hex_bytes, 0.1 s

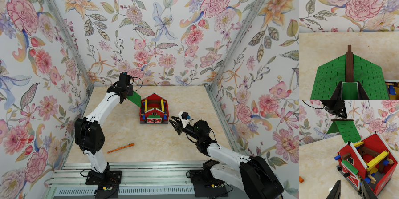R 147 678 412, -77 9 63, 63 3 77, 29. L -159 622 623, -8 65 76, 100 6 6, 18. Camera 872, 1 76 65, 100 -1 0

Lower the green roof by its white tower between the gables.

80681A7FB7E780280BAB383587477E7F180B805FFF
